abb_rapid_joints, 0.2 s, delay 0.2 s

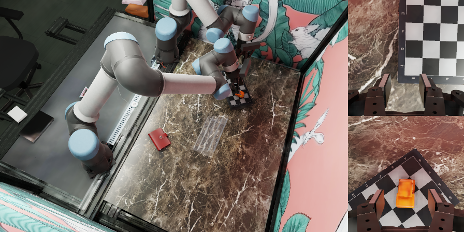R joints -191 -50 81 -143 -108 -318, 484 258 116, 47 7 -88, 5 -100 -5, 49. L joints -127 -91 132 -140 -99 44, 430 428 104, 12 -16 -98, -77 -64 1, 34. Camera 488 -523 1135, -20 42 -89, 90 44 0
T_ROB_R: MoveAbsJ [-190.9,-50.5,80.5,-142.6,-107.9,-317.5], vmax, fine, tool0;
T_ROB_R: g_MoveTo 49.4;
T_ROB_L: MoveAbsJ [-126.7,-90.6,132.2,-139.8,-98.5,44.1], vmax, fine, tool0;
T_ROB_L: g_MoveTo 33.8;

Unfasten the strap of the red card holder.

T_ROB_R: MoveAbsJ [-196.0,-56.2,81.7,-124.8,-102.8,-296.1], vmax, fine, tool0;
T_ROB_R: g_MoveTo 49.2;
T_ROB_L: g_MoveTo 34.0;
